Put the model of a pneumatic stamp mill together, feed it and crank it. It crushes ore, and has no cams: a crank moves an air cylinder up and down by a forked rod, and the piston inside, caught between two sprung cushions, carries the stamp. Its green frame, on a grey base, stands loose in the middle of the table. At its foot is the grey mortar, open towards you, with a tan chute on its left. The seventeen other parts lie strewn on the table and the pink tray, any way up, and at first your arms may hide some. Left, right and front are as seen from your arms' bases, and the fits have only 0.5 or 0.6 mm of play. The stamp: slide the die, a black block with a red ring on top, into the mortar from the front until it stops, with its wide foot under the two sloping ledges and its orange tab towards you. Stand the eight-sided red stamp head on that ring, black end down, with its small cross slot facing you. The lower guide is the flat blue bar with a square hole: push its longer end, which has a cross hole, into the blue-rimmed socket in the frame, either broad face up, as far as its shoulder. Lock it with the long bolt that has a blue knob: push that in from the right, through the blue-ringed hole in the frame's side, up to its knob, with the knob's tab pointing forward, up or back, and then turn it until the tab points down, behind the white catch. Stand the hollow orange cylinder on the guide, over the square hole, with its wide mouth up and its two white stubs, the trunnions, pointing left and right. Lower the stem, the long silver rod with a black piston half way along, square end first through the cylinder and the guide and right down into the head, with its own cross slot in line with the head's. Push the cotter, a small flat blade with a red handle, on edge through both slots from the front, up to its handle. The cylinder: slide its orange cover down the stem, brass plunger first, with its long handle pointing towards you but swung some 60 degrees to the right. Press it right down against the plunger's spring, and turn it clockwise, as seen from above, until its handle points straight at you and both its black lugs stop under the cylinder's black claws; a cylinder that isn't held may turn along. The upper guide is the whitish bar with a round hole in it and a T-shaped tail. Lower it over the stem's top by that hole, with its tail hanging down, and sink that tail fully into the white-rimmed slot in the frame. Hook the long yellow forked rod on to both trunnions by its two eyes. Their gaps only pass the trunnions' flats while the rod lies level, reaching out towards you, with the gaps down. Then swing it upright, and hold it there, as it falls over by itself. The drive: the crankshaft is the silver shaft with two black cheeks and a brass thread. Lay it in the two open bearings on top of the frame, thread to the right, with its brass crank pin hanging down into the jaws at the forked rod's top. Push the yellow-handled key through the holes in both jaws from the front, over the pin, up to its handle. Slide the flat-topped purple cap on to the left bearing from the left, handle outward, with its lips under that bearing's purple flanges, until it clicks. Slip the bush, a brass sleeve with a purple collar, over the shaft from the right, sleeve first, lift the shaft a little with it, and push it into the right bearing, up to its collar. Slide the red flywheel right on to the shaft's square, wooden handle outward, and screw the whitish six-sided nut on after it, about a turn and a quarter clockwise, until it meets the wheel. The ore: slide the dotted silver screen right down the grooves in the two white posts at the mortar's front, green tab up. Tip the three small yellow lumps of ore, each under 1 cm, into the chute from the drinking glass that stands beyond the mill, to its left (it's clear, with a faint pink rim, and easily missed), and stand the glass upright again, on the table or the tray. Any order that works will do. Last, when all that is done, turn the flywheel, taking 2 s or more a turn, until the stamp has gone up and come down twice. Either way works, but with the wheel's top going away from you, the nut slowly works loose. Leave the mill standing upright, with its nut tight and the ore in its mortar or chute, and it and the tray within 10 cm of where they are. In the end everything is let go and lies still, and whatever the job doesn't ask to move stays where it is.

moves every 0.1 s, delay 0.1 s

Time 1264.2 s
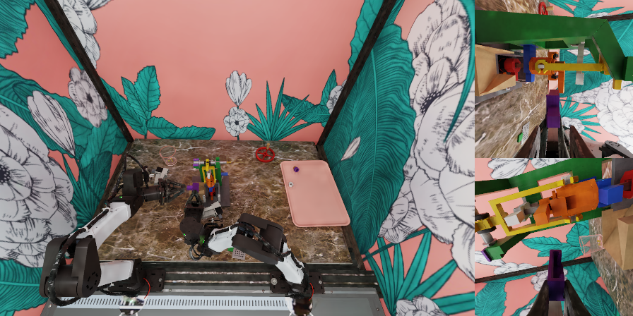C551 R461684355489503599481598495016 L446681356592525531525403504032

hold
L503502501500501499500
L505503502
L508503502
L508502503
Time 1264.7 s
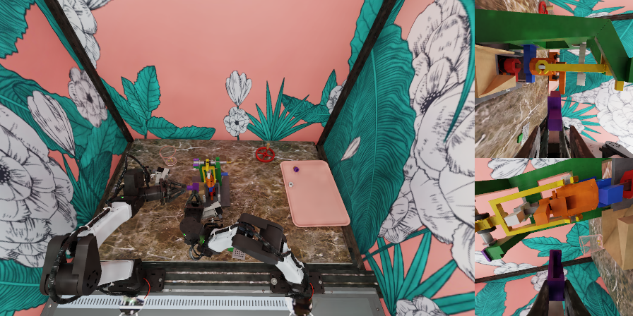C551 R461684355489503599481598495016 L447682357592525530525403504032

L507500504
L506500505
L506501505
L504500503
L502500503
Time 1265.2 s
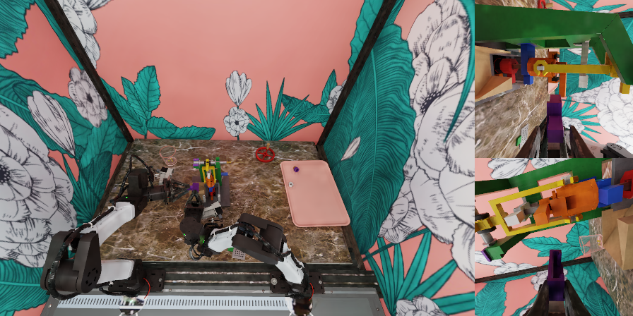C551 R461684355489503599481598495016 L450683357592525530525403504032

L500499502
hold
hold
hold
L500500501501500500468
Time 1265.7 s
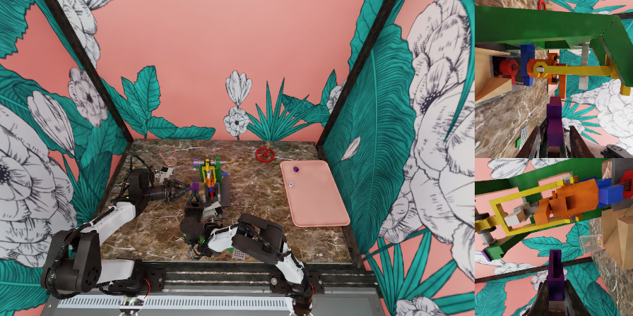C551 R461684355489503599481598495016 L450683358592525530525403504032

L500500501501500500468
L500500500500500500487
L500500500500500500488
L500500500500500500488
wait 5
R500500500500500500515
R500499500500500500515
